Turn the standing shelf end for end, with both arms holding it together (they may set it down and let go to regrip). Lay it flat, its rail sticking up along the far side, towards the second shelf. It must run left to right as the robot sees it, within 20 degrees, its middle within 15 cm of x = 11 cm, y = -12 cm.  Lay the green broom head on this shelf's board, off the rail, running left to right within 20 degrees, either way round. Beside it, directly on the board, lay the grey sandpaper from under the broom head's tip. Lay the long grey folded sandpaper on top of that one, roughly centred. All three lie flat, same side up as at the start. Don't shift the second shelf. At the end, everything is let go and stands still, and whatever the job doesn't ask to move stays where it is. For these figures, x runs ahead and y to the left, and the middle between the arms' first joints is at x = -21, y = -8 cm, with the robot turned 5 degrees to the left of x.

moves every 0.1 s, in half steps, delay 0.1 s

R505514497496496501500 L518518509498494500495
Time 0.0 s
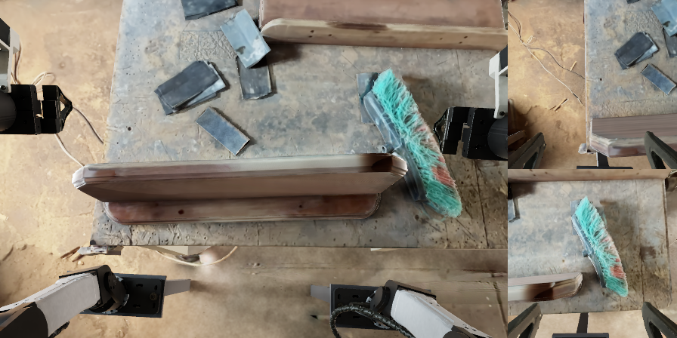C574 R578626302501589546600501496093 L414623310501587549600500498093

R513530493492494500500 L534534516496486499495
R516544491488488500500 L551550522495478497500
R519548492488486500500 L550550527498470498500
R518546497488482500500 L547550532500462500500
R511532502494484499500 L525530526502466500500
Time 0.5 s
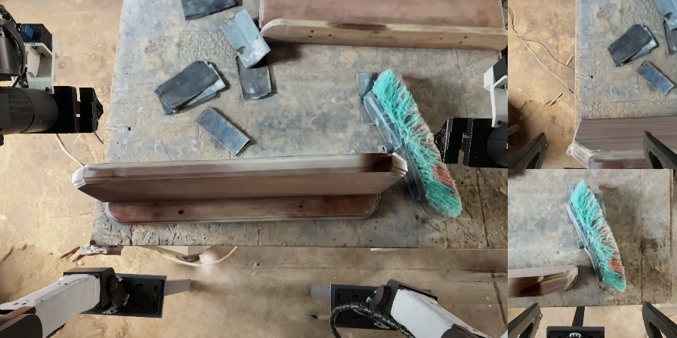C574 R582633299500592539600500498093 L424633312500590544600499502089

R513534504494484499500 L524534528502466500500
R516538501492482500500 L527542531500464500500
R522548498488482500500 L541556531498464500500
R516540501492484500500 L534544526498470500500
R516540499492482500500 L530544527498466500500
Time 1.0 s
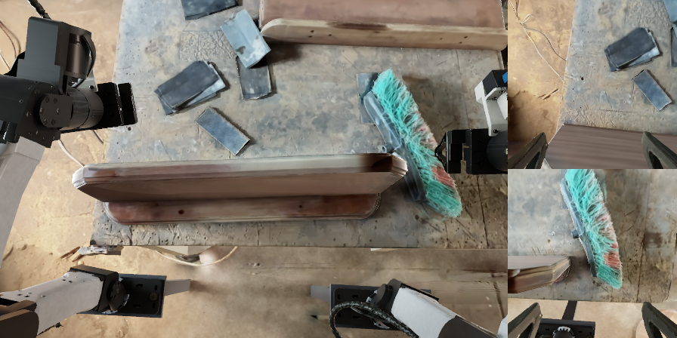C574 R586641297498595530600500506093 L434642317494591541599499516089

R518542497492482500500 L534544526500464500500
R524550495487482498500 L542556528498462500500
R516542499490484500500 L534548520498470500500
R516542499489484498500 L531546520498468500500
R520544496489484496500 L533548522498466502500
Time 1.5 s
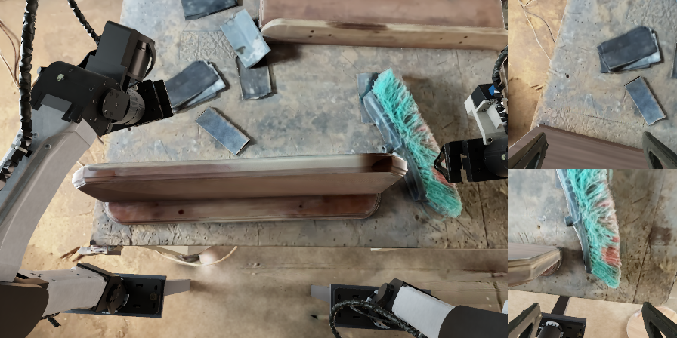C574 R589650296496598522599501514093 L444652321489592538595499531089

R523556491487484494500 L542556524496464503500
R519546494489486496500 L534544520498472502500
R517546495487486496500 L535538522500470502500
R517546495487484494500 L538532525504468501500
R518558490483484495500 L547542530502466502500
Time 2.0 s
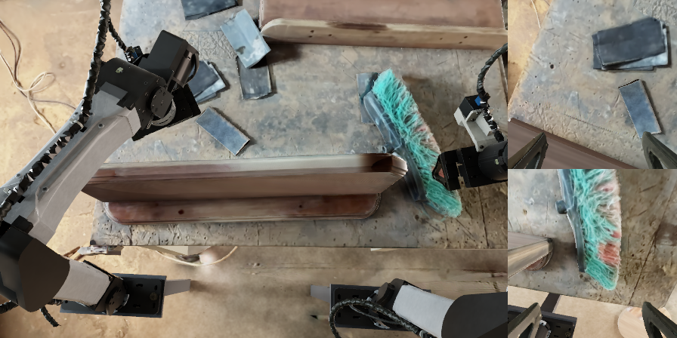C574 R592659294496599514598501521093 L453663324483593532589501545089

R515548491487486496500 L537538521500472502500
R511546494489488496500 L534538518500472502500
R509546494489488494500 L536536519500470502500
R505554493485486495500 L545544524500468502500
R505546495487488496500 L536540515499472504500
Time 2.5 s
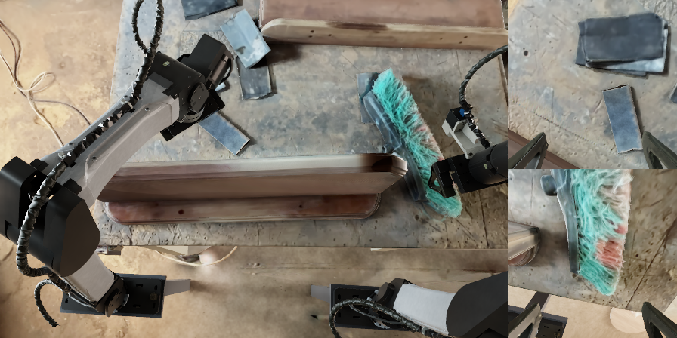C574 R594669292498600505596501528093 L463673329481594528582499558089

R504536497491490498500 L528538509499474504500
R500528500495492497500 L522530508501476504500
R498526500496494499500 L520526510501478506500
R496524499496494501500 L518526507499480506500
R496522499496496501500 L513522504497482507500
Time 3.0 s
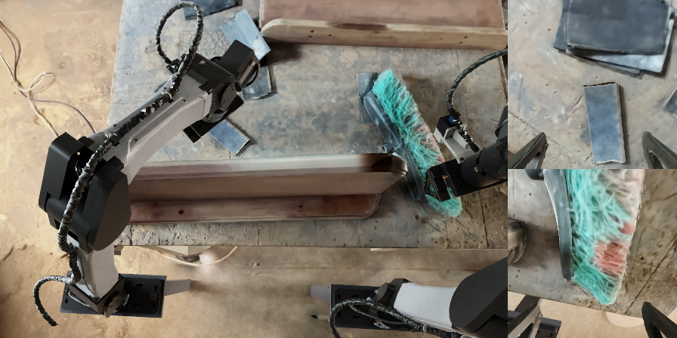C574 R595675292500600500595500531093 L471681331479594525574499567089

R496518499 L504516501497486507500
R496516499 L500512498498488509500
R495514497 L499512494496490509500
R495514497 L499514494496490509500
R493514495496496501500 L499514494494492509500
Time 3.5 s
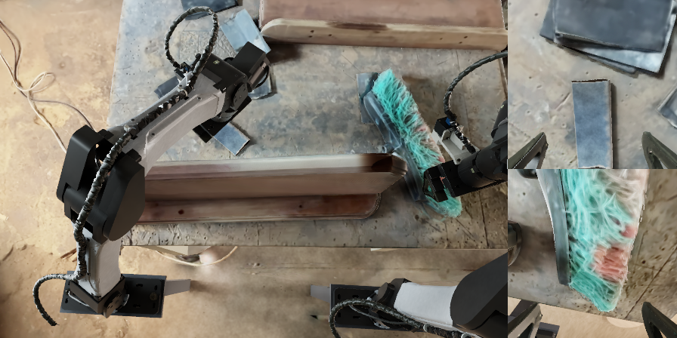C574 R596678292500600500595500531093 L475684333479595524569497572089

R493514497496496501500 L497514495494492509500
R493512495496496501500 L495510493494494509500
R495508497 L490506490494496509500
R495506497 L487504488494496511500
R495506495495496503500 L487502488494496511500
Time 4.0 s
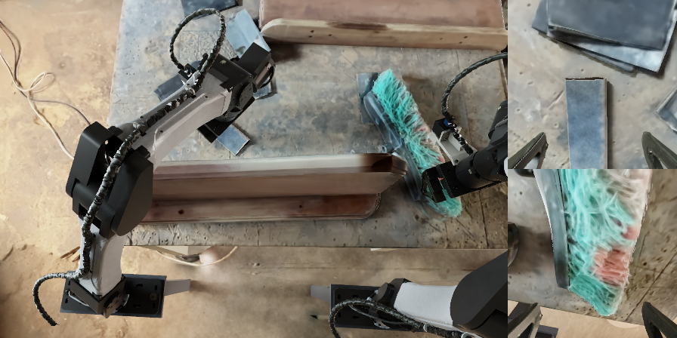C574 R596679292501600501595499531093 L477686334478595524567497574089

R493506495495496503500 L487502488494498509500
R493506495495496503500 L486502489494498511500
R495502495 L486502491496498509500
R495500497 L489502494497498507500
R497500496 L493500495
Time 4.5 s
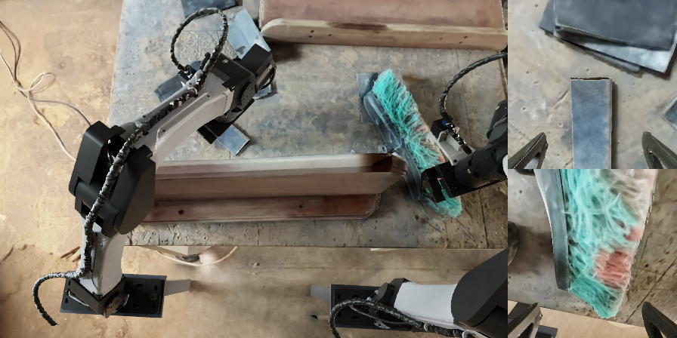C574 R595680292500600499595500532093 L476686332475594521566501575089

hold
hold
hold
hold
hold
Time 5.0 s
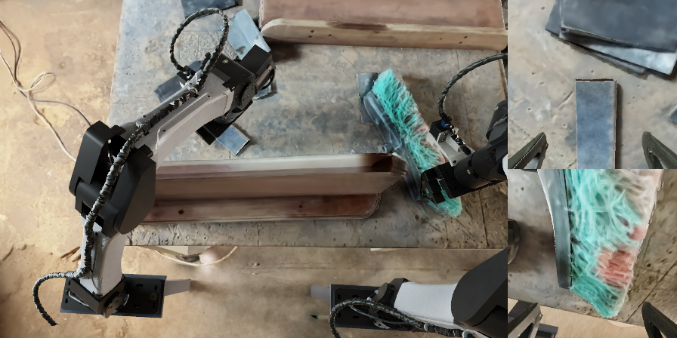C574 R595680292499600498594501533093 L475686332473594521566502575089

hold
R500500502 L502506500
R500502500502502500500 L502512498
L502516498
R500508500 L499520496
R500514500 L499520496
R498520498 L499520496
R500520500 L499518496
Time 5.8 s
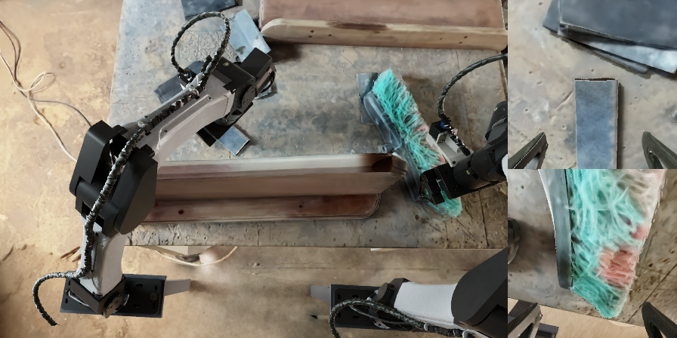C574 R595681291499600498594501533093 L475688332474594521566502575089

R500522502 L499520496
R501522504 L499520496
R500524502 L499520496
R500522502 L499520496
R500522502 L499520496
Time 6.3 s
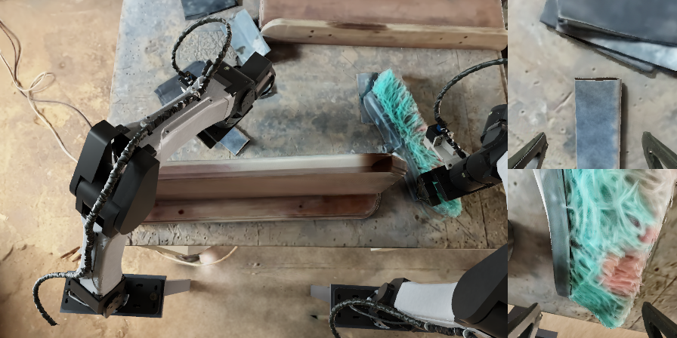C574 R595684291499600498594502533093 L475690331474594521566502575089

R501522504 L500520498
R500524502 L498522498
R500522502 L498522498
R500522502 L497524496
R501522504 L498524498
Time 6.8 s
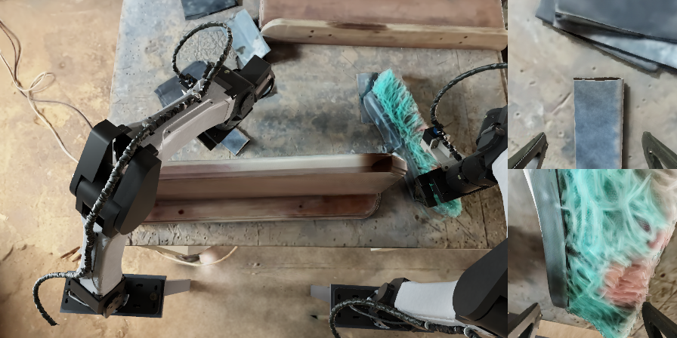C574 R595687291499600498594502533093 L475692331474594522566501575089

R501524504 L498526498
R500524502 L497524496
R500522502 L497524496
R500522502 L497522496
R500524502 L498522498
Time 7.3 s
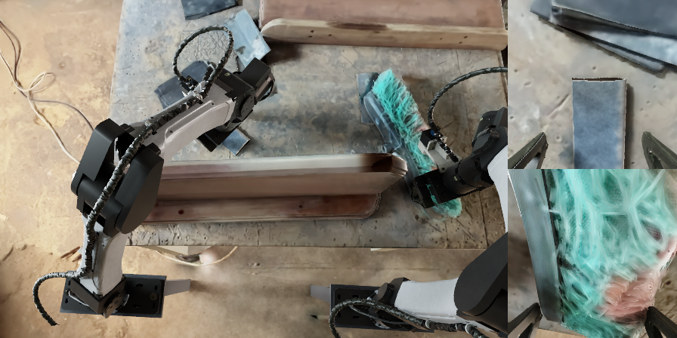C574 R595690291499600498594501533093 L475694331474594522566501575089

R498522500 L497522496
R498516500 L497524496
R498510500 L497526495
R500508502 L497528495
R498508500 L497530496
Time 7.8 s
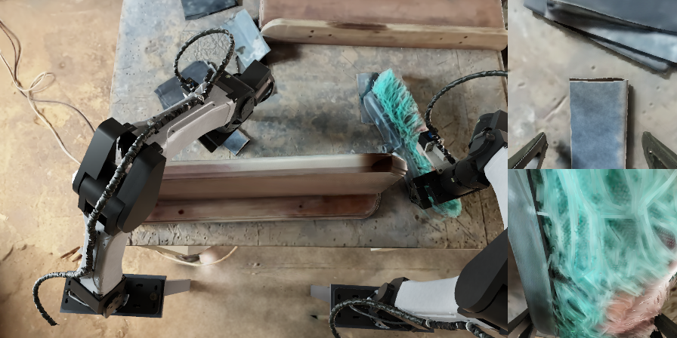C574 R595693291500600498594501533093 L475696331474594522566501575089

R498506500 L497530496
L497534496
R500500500 L500500500500500500500
hold
hold
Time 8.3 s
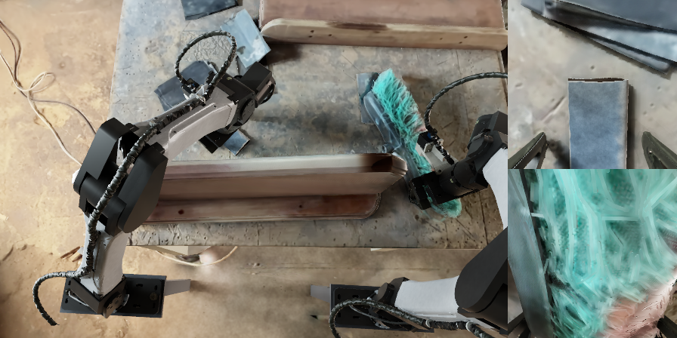C574 R595693291500600499594501533093 L475697331474594523566501575089

hold
R500500498500500500460 L500502500500500500460
R500500500500500500460 L500502500500500500460
R500500498500500500460 L500502500500500500460
R500500498498500500460 L500502500500500500460
R500500498498500500460 L500502500500500500460
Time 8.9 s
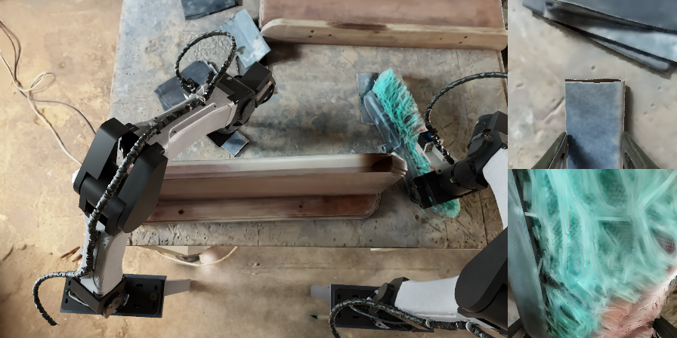C574 R595693291500600499594501533087 L475697331473594523566501575050

L502502500500500500460
L500502500500500500460
R500492500 L496480503
R500482500 L495456505500504500490
R500474500 L477438517500512500490
R502464500 L461424528502522500490
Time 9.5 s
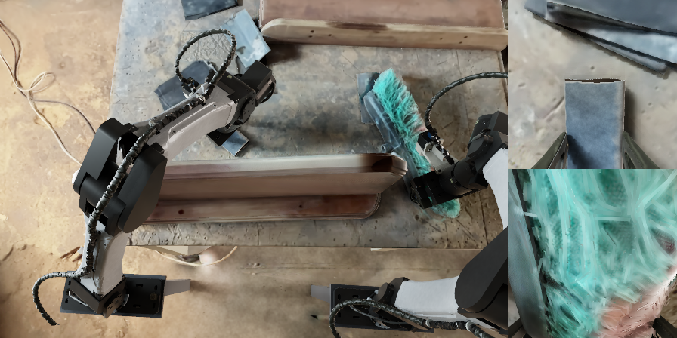C574 R595693291500600499595501533087 L475695332473594523567501574050

R502458502 L445416533502528502490
R505456505504504497490 L437410543504534499490
R509458506505508497490 L439414543506540499490
R512458510507512495490 L441422542504542499490
R514460511507516495490 L440436547504546499490
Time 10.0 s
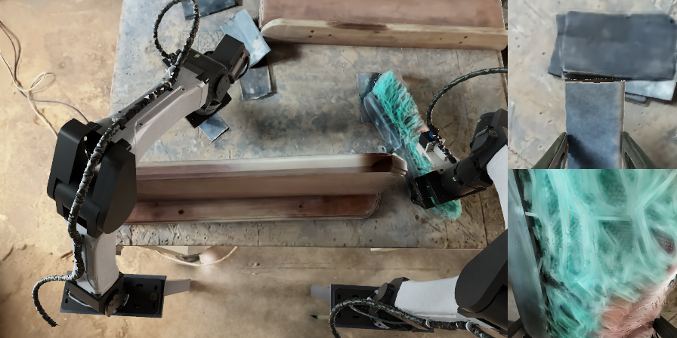C574 R594691290497600495595504531087 L464685339475593526576502565050

R517464513509520494490 L438448549504548499490
R519466515511520494490 L444454548505546497490
R520468517511522492490 L445462550505548497490
R522468516511524492490 L443470552505552497490
R522470518511522492490 L450474549505548497490
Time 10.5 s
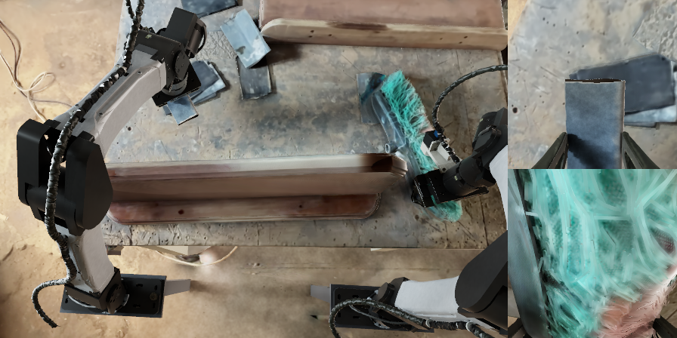C574 R594690289497600494597505523087 L450680347480594529588504547050

R524470518511522492490 L449484551507550496490
R524472518511522492490 L450492555507552496490
R524472518511522492490 L457496553507548496490
R524476518511522492490 L456510556505548497490
R524478518511520492490 L457522561503550495490
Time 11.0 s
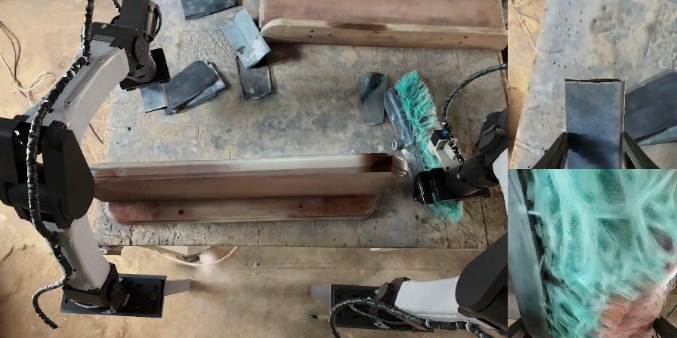C574 R595689289496600494599504512087 L436681355488594531597504525050

R524478518511518492490 L467520560503548495490
R524482518511518492490 L465522562505548495490
R522486516511516494490 L471520559507548495490
R522488516509514494490 L479516557507546495490
R520492517509512494490 L481516551507542495490
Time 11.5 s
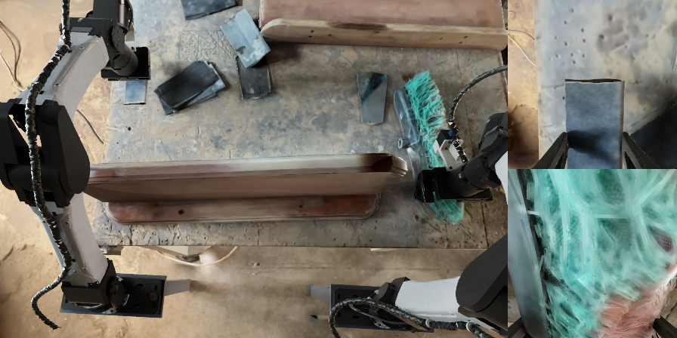C574 R596689289496600494600504504087 L426689363496596529600503502050

R518496517509510494490 L487512545507536495490
R516498517509508494490 L493506536507530495490
R515502515507506495490 L499502527507522495490
R514506511507506495490 L503498518507516495490
R512510510507506495490 L505498515507512495490
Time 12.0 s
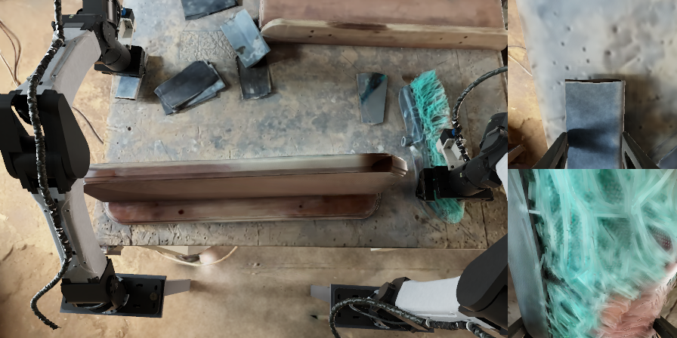C574 R597690290497600496600503501087 L423693368502596528599502487050

R512510508505504495490 L505502515507508495490
R512510508505504495490 L505508515507506495490
R512510508504504497490 L503514514507506495490
R511512506504504497490 L503516514507506495490
R511512506 L504520509505506495490
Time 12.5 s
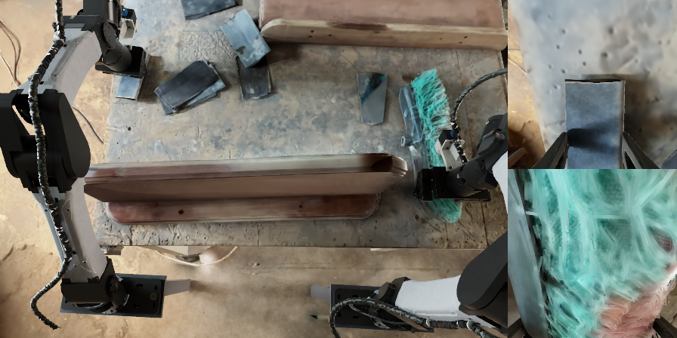C574 R597692290498600497600502500087 L423694369503596529599502485050

R509510504 L502516510505504495490
R509506506 L502510510505504495490
R509502506 L502508508505504495490
R509502504 L502508508505504495490
R509502504 L501508506503504495490
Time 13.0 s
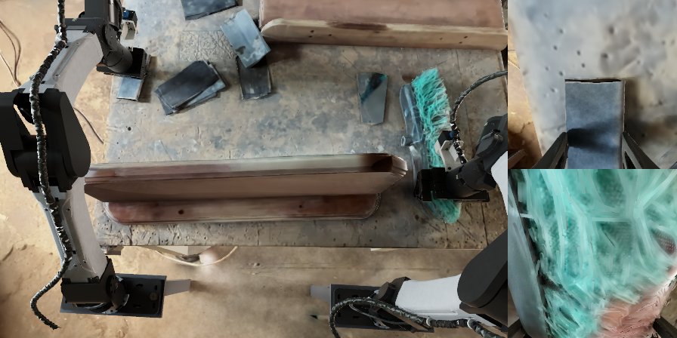C574 R597693290498600497600502500087 L423696369503596529599502485050

R509502504 L503506505503504495490
R509500504 L503506504504504497490
R507500503 L503506504
R507500503 L502504502
R507500503
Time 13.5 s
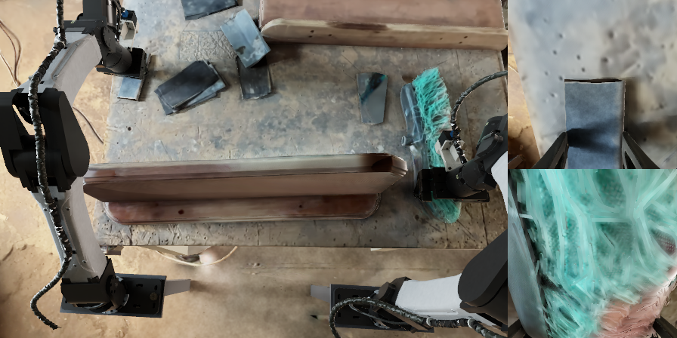C574 R597693290498600498600502499087 L423696370505595531599500484050

R505500503
R505500503 L501502496
R505500503 L501502496
R505500503 L503500495
R505500503 L501502496
R502500502 L501502496
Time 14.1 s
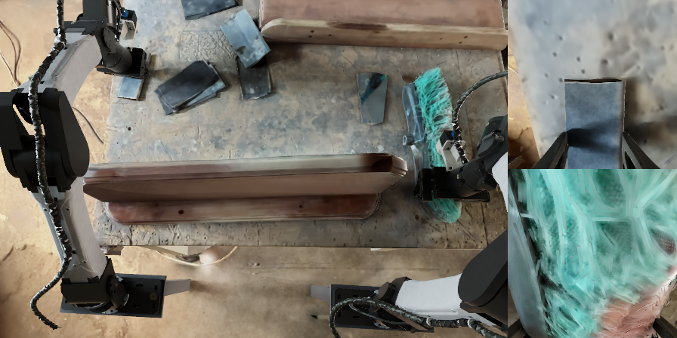C574 R598693291498600498600502498087 L423696370505595532599500483050

L501502496
L501502496
L501502496
R498498500500498500514 L501502496498500500525
R498498500500498500507 L501502496498500500525
R498498500500498500507 L501500496498500500522
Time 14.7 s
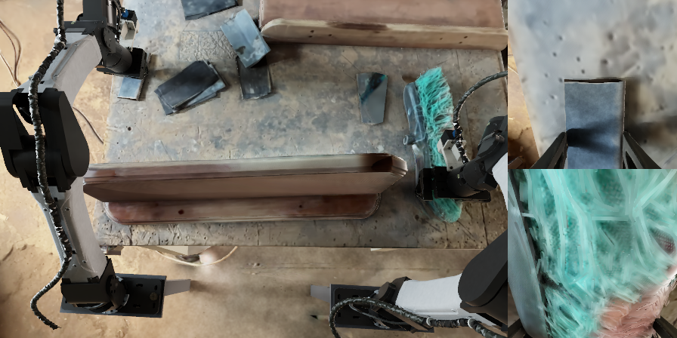C574 R598693291499600499600501498090 L423696370506595532599500483062

R495498495 L499502496
R492500491 L497502496
R495498493 L499502496
R495478493 L499482496
R495458493 L499462494
R497436496 L506432476502508500500
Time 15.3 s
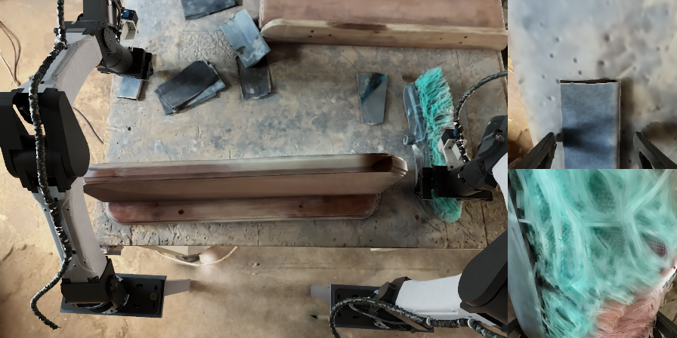C574 R598693291499600499600501498092 L424696370506595532598499483074

R501418504 L513402463506516499500
R499404506505506497500 L521376441514528497500
R493398504504512499500 L529352429520536496500
R484398503508526500500 L536346424524540495500
R478398504511538502500 L540354423524542495500
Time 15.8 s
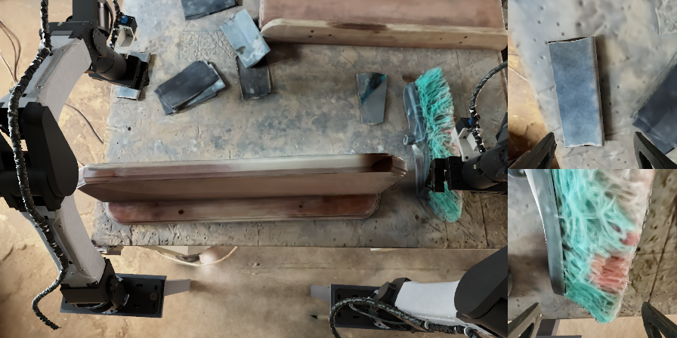C574 R599679293500600501600500495092 L425685358509596528596499472074

R466402505515546503500 L542372414520544498500
R461404508517552505500 L543382408516544499500
R455410509517554505500 L546388403514546499500
R453412509517556505500 L548388401512546500500
R454424507517552503500 L542400404510544500500
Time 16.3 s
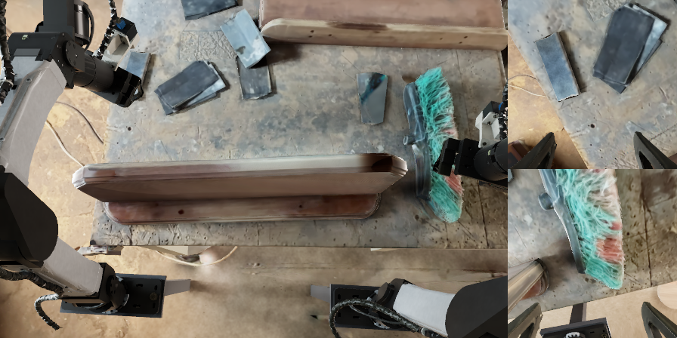C574 R595663294502600508595500469092 L431664341516593532586503450074

R456434503517550503500 L537412409508540500500
R462442501515546501500 L534424416506536501500
R462444501515544501500 L532432416504536501500
R462446505514544499500 L534432414505538503500
R464448503514542497500 L532432414507536503500
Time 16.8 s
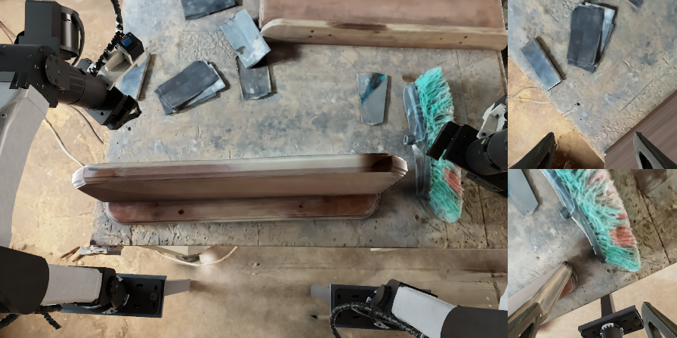C574 R586653295503599514584505447092 L436652325520593529573506432074

R458450502515546495500 L532432412507540503500
R453450499517550495500 L529434411507542503500
R461456500515544495500 L526444426505536503500
R457458498517550495500 L526448426505540503500
R449460502519556492500 L526448424505544505500
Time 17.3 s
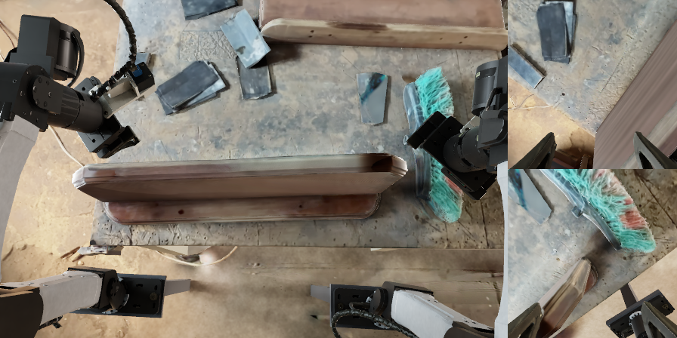C574 R575647296508598518571507430092 L440645311522595522555507417074

R431466501520558490500 L521458422503548505500
R427468502522564489500 L518466425504550507500
R457474500519554492500 L512472447505536505500
R462482503519556492500 L508486458503534505500
R458492506516554491500 L505496462503532505500
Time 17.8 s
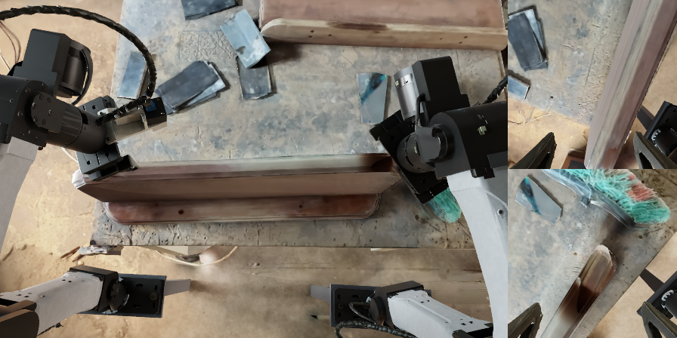C574 R560644295517596522552510415092 L444642300522597514532507405074

R451496508515546491500 L503502465501532506500
R455498509515542491500 L502502469501528506500
R469496508515540491500 L502498477503524504500
R475494507515534491500 L500498480504520501500
R479492506513528493500 L500496482504516501500
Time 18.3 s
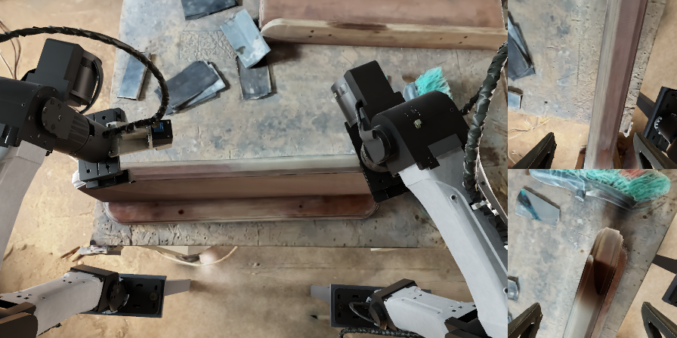C574 R549646296525594521533512406092 L445645296520598507516504401074

R487490505511524494500 L501494484504514501500
R491490506511518494500 L502490487506510499500
R491490506509514494500 L502490487506510499500
R491492504507512493500 L502490487506508499500
R491492506507512493500 L502488489506508499500
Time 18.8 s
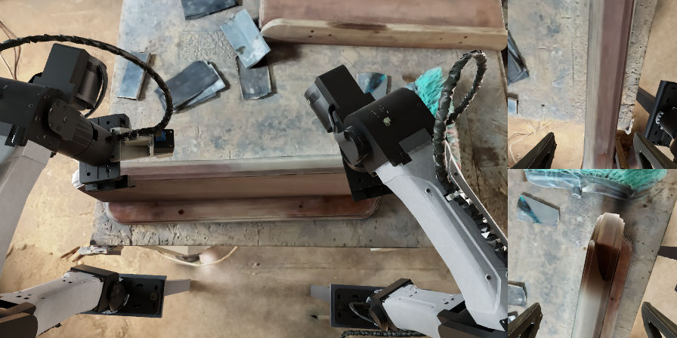C574 R545647297529593521523515404092 L444648294518598504509503400074

R491492504507512493500 L502488489506508499500
R497492505507510495500 L502486489506506499500
R503488504507506495500 L502486489506504499500
R507488503505504495500 L504486491506504499500
R507488503505502495500 L502484491505502497500
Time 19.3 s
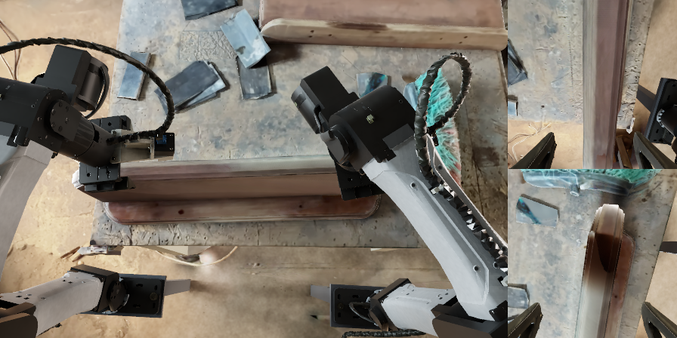C574 R542648297530593521519516403092 L444648294518598504506503400074

R507488503505502495500 L502484491505502497500
R507488503505502495500 L502486491505502497500
R505488503505500495500 L503490493
R502492502 L504494497
R502496500
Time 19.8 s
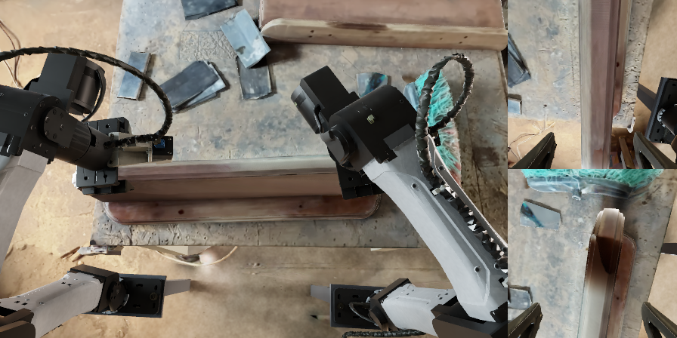C574 R543647297532592522518517403092 L444646293518598506505506400074

hold
hold
hold
hold
hold
hold
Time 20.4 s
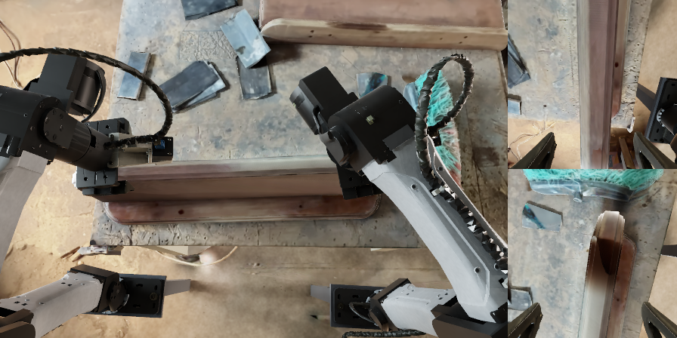C574 R543646297533591523519518403092 L444646292518598506505505400074

hold
hold
R500510500494502499482 L501514504495500503500
R500520500489504498482 L499528504491500504500
R500540500481508496489 L499546504489500504500
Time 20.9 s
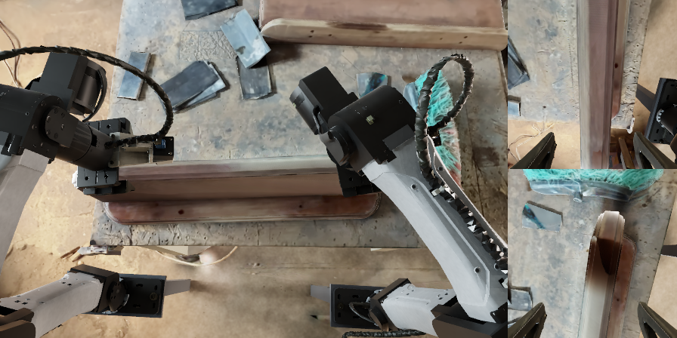C574 R543647297533591523519517403080 L445647293519598505505504400074

R498554500476510494500 L497556505491498504500
R498548498479510496500 L496550503493498504500
R501546494481508498500 L497542505
R502542491483508497500 L497538507
R504544491481506498500 L496538503
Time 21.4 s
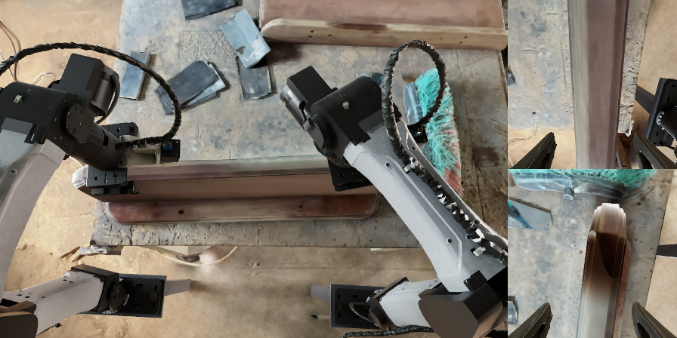C574 R543653298538592513517507402075 L445655293517598499505498400074

R501542494484506499500 L496532503
R501538494485506499500 L497526505
R501536494486506501500 L496524503
R501536496486504501500 L496524501
R501538494485506499500 L496524499
